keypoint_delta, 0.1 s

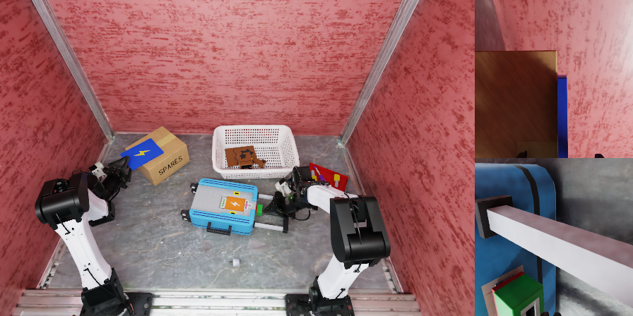R 122 822 436, -67 73 11, 72 68 -12, 0. L -424 769 618, 29 0 96, 1 -100 0, 37. Camera 882, 1 77 64, 100 -1 0

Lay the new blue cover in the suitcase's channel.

R500500500500499500500500500 L501501501503504499504495498
